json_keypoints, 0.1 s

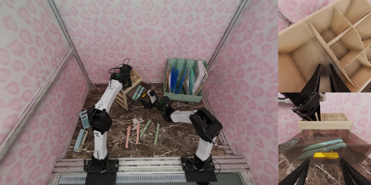R 413 21 186, 66 74 -10, 74 -67 0, 75. L 499 174 244, 60 10 -80, 17 -98 1, 23. Camera -119 63 884, 64 0 -77, -1 -100 -1
{"right": {"points": [332.9, -67.9, 197.1, 377.2, 52.9, 185.7, 448.2, -10.8, 185.4]}, "left": {"points": [427.1, 162.8, 339.6, 502.6, 153.1, 244.3, 495.1, 195.7, 243.9]}}

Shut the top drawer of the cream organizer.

{"right": {"points": [363.4, -32.0, 196.7, 409.6, 88.3, 187.8, 479.7, 23.4, 187.3]}, "left": {"points": [429.8, 162.7, 324.9, 504.4, 154.5, 228.8, 496.9, 197.0, 229.0]}}
